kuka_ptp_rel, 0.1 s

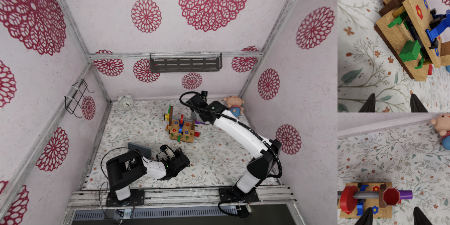R joints 40 98 102 -65 34 45, 366 -120 286, 68 -18 -71, -25 -97 0, 45. L joints -68 100 36 19 -43 -91, 243 7 58, 83 -24 -51, 26 -64 72, 41. Camera -133 65 891, 64 -1 -77, -3 -100 -1

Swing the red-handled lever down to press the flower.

R: GRIP(44.3)
L: PTP_REL {A1 -0.36, A2 0.12, A3 -0.47, A4 0.76, A5 -0.73, A6 -2.42}
